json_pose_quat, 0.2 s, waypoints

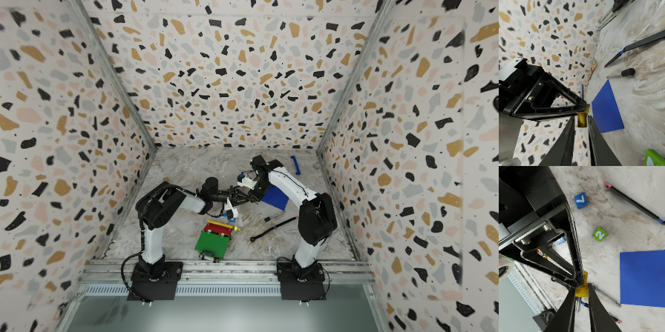R 280 -96 132, -4 30 -95, 83 -51 -20, 17. L 286 -70 127, -5 -100 -8, -18 9 -98, 20. Camera -133 -52 872, 64 -3 -76, 0 -100 4
{"right": {"position": [0.280, -0.096, 0.132], "rotation": [0.146, -0.868, -0.471, -0.054], "gripper": 0.017}, "left": {"position": [0.286, -0.070, 0.127], "rotation": [0.079, 0.051, -0.735, 0.672], "gripper": 0.020}}

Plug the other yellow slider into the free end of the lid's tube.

{"right": {"position": [0.281, -0.095, 0.132], "rotation": [0.144, -0.869, -0.469, -0.058], "gripper": 0.000}, "left": {"position": [0.285, -0.044, 0.130], "rotation": [0.075, 0.044, -0.734, 0.674], "gripper": 0.019}}
